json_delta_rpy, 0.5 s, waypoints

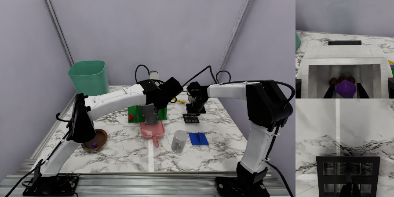R 376 -280 44, 25 -1 -97, 0 -100 1, 6. L 364 -21 236, 90 13 -41, 14 -99 0, 26. Camera -176 7 636, 77 -1 -64, 0 -100 1

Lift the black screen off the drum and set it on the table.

{"right": {"position": {"x": -6.8, "y": 0.9, "z": -8.6}, "rotation": {"roll": 1.5, "pitch": 1.5, "yaw": 1.1}, "grip": 0.00}, "left": {"position": {"x": -1.2, "y": -4.6, "z": 7.6}, "rotation": {"roll": -0.8, "pitch": -1.0, "yaw": -0.9}, "grip": 0.00}}
